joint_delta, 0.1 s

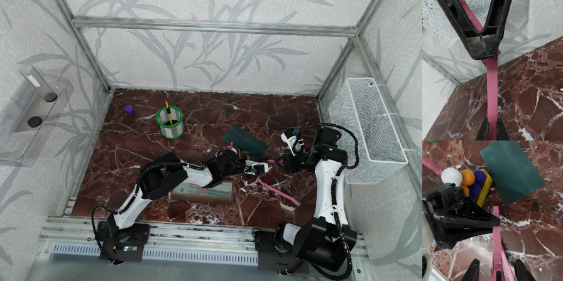R joints -16 70 61 -65 -33 -35, 258 -285 184, 36 46 -81, 45 -85 -28, 32. L joints -58 131 74 52 13 38, 286 -241 123, 31 -95 -9, -78 -20 -60, 8. Camera -139 -43 972, 51 3 -86, 6 -100 0

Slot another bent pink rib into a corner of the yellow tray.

R511489477528510515501 L500500500500500500492
